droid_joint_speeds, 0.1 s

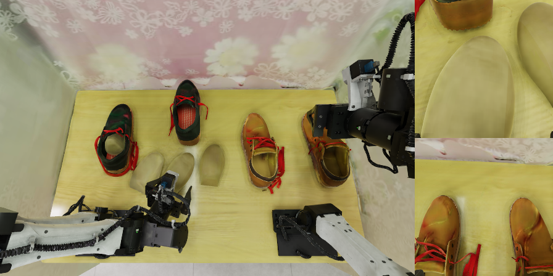R joints 5 62 77 -71 1 2, 253 -290 272, 56 4 -83, 6 -100 0, 94. L joints -95 73 19 -15 -50 -66, 112 99 38, 74 -29 -60, -34 -94 4, 93. Camera 55 0 720, 30 0 -95, 0 -100 0

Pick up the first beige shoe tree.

[0.00, 0.00, 0.00, 0.00, 0.00, 0.00, 0.00, 0.00, 0.01, 0.01, -0.02, 0.00, 0.01, 0.00]
